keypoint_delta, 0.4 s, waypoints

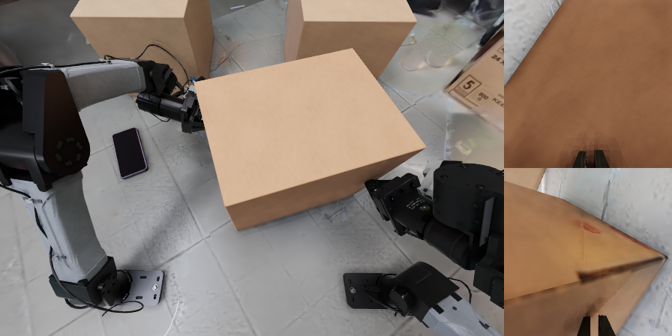R 248 403 142, -15 71 69, 56 64 -53, 7. L -86 440 328, 94 28 -18, 26 -96 -9, 7. Camera 554, 0 91 41, 100 0 0

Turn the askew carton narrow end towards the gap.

R510494561460480501470489508 L474484461495521499496510508
